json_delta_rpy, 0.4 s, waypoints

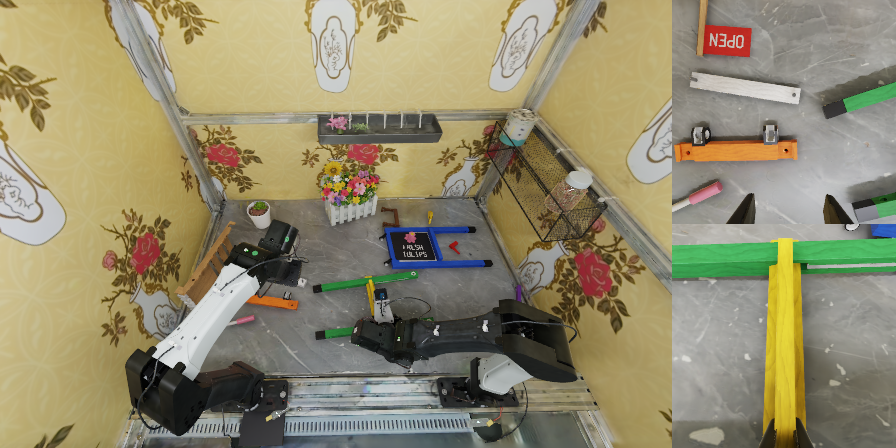R 191 -55 60, 70 5 -71, 9 -100 1, 10. L 264 205 209, 43 -5 -90, -21 -98 -4, 41. Camera -140 64 889, 65 0 -76, -1 -100 -1

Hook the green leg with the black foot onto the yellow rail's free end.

{"right": {"position": {"x": 0.0, "y": 2.0, "z": -10.0}, "rotation": {"roll": 0.6, "pitch": 0.4, "yaw": 0.7}, "grip": 0.00}, "left": {"position": {"x": -0.4, "y": -0.1, "z": 0.3}, "rotation": {"roll": -0.1, "pitch": -0.1, "yaw": 0.0}, "grip": 0.44}}
